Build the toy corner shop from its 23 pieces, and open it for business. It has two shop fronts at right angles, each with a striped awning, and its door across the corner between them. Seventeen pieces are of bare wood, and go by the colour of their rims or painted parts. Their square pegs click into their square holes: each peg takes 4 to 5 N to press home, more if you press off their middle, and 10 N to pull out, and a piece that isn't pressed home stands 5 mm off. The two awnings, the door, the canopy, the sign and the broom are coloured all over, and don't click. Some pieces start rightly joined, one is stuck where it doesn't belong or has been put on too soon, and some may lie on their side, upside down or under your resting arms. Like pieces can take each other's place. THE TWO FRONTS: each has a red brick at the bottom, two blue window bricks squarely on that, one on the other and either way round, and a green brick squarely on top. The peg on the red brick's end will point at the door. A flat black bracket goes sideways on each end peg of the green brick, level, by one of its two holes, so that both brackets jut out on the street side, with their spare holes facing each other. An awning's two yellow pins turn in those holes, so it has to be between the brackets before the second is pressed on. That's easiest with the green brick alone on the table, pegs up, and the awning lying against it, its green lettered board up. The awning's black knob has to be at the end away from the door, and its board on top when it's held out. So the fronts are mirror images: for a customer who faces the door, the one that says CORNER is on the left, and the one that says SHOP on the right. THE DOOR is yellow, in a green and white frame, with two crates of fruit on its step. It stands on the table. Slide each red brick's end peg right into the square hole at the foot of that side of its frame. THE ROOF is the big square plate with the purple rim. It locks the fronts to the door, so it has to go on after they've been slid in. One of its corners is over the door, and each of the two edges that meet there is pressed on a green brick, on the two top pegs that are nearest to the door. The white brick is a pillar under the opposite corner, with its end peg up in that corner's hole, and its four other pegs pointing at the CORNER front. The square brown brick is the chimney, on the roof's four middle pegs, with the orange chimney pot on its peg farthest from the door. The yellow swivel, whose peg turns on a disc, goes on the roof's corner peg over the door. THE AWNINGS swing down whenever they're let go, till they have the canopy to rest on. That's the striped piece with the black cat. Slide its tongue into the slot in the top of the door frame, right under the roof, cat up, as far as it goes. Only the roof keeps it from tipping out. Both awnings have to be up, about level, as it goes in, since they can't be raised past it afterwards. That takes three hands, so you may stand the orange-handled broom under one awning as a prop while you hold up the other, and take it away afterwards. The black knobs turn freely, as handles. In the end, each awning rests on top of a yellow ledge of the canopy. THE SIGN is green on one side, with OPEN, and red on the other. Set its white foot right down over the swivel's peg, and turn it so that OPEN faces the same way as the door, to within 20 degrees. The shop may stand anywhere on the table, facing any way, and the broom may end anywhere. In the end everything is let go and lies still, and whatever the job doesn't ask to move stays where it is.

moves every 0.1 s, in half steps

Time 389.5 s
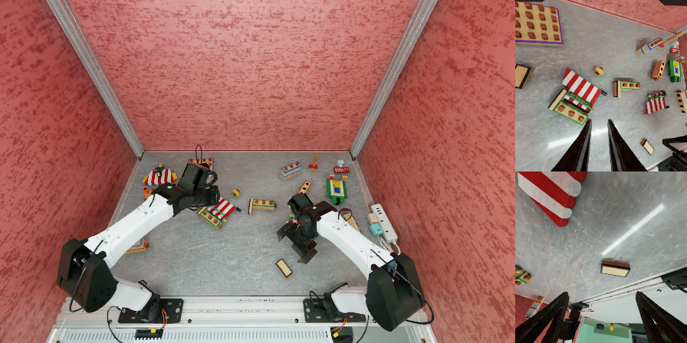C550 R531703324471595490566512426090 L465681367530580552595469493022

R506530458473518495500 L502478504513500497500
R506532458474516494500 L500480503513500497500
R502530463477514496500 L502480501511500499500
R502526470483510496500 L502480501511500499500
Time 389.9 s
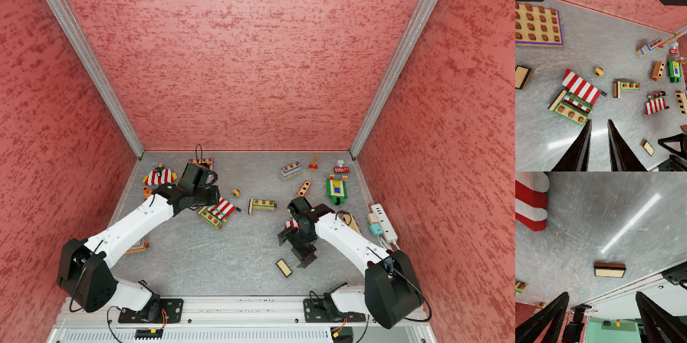C550 R532707321472595486560506421090 L465680368530580553595469493022

R499524473484506497500 L502480501511500499500
R498522475487504497500 L499480502511500496500
R498524475488504498500 L499480502511500496500
R499524473488502498500 L499480502511500496500
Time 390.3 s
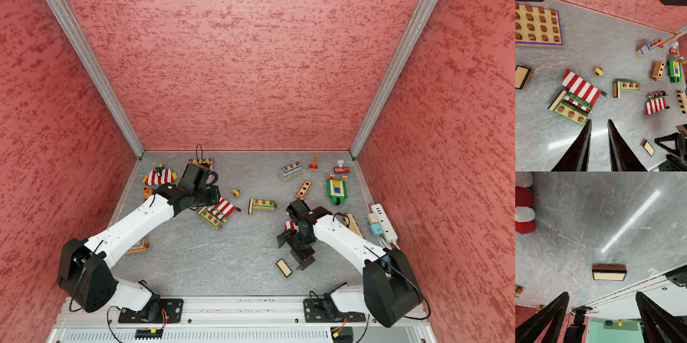C550 R531710320471595485559505419090 L465680368530580553595470492022

R499518476488502498500 L499480502511500496500
R501512480490502497500 L499480502510500498500
R502508478490500497500 L499480502511500496500
R504508477488500495500 L499482502510500498500
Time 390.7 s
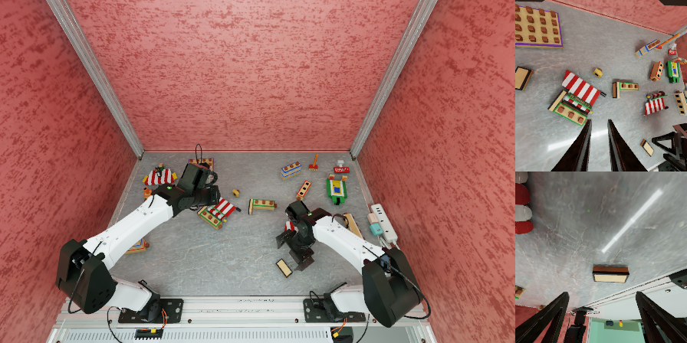C550 R530710321471594485559506419090 L465680368530579554595469492022

R506508477488500495500 L499486502508500499500
R506508477488500495500 L499490502507500498500
R506508477488500495500 L499490502507500498500
R506508477488500495500 L499490502507500498500
R506508477488500495500 L499488502507500498500
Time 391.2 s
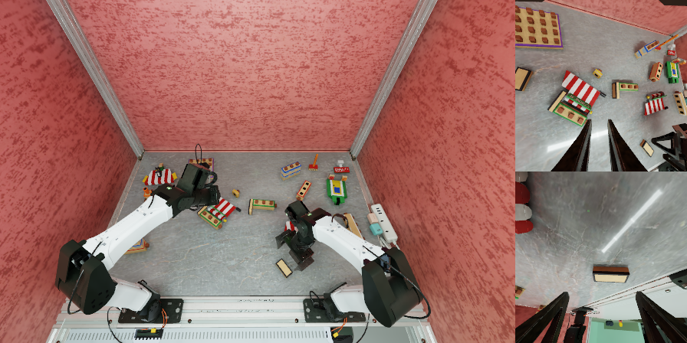C550 R530710321471594485559506419090 L465679368530578554595469492022

R508508475488500495500 L499488502506500499500
R508508475488502495500 L499488502506500499500
R508506478488502495500 L499490502
R507504480490500497500 L499490502
